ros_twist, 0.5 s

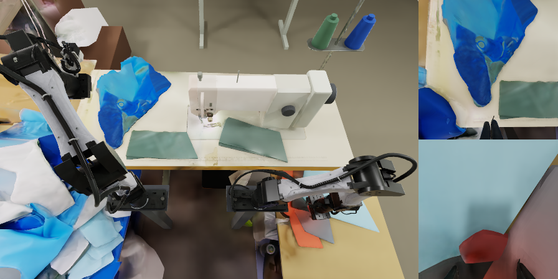R 7 -499 39, 3 4 -100, -99 -12 -4, 50. L 257 341 544, 52 0 -85, 0 -100 0, 0. Camera -193 -32 1077, 47 0 -88, 1 -100 1

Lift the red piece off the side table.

right_twist: {linear: {x: 0.000, y: -0.001, z: -0.001}, angular: {x: 0.00, y: 0.00, z: 0.00}}
right_gripper: {position: 0.050}
left_twist: {linear: {x: 0.000, y: 0.000, z: 0.000}, angular: {x: 0.00, y: 0.00, z: 0.00}}
left_gripper: {position: 0.000}
